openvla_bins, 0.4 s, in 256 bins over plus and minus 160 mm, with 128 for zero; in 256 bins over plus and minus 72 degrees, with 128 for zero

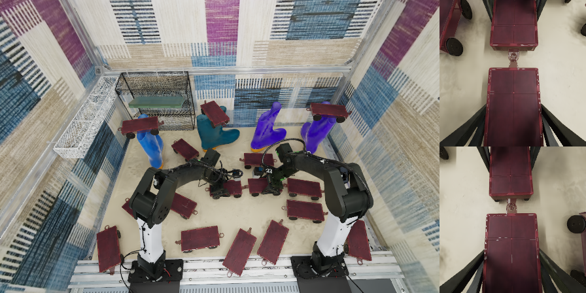R 199 180 921, -56 55 62, -3 -76 65, 75. L 37 191 922, 60 49 63, 5 77 -64, 75. Camera 879, -2 -63 -78

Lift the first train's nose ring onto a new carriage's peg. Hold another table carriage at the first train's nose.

128 130 130 128 128 128 176 128 128 128 128 128 128 176
